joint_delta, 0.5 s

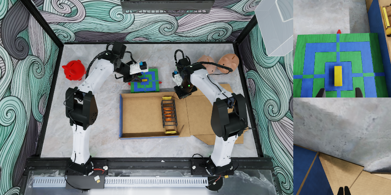R joints 18 122 92 -64 0 -7, 366 -186 44, -6 -1 -100, 41 -91 -1, 0. L joints -17 135 116 -56 38 65, 451 50 94, 1 -66 -75, -100 -3 1, 32. Camera 39 10 893, 35 0 -94, 0 -100 0

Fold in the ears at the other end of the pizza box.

R542415427522501537500 L500501502505502500501
